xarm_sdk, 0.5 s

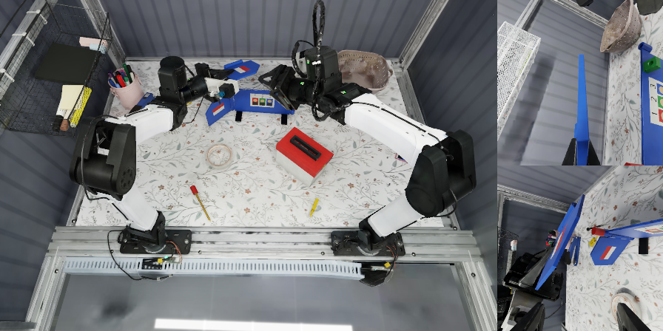R 372 -17 250, 54 71 -44, 0 -52 -85, 58. L 433 91 238, 61 -79 -12, -38 -15 -91, 4. Camera -196 23 840, 47 2 -88, 1 -100 -1
right.set_servo_cartesian([371.7, -17.1, 249.9, -117.2, -16.4, -29.1])
right.set_gripper_position(546)
left.set_servo_cartesian([433.0, 90.7, 238.2, -97.7, -23.2, -139.4])
left.set_gripper_position(36)

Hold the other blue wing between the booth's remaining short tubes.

right.set_servo_cartesian([398.7, 14.6, 273.1, -106.1, 11.7, -32.6])
right.set_gripper_position(544)
left.set_servo_cartesian([427.4, 97.0, 246.1, -96.0, -18.0, -140.3])
left.set_gripper_position(0)
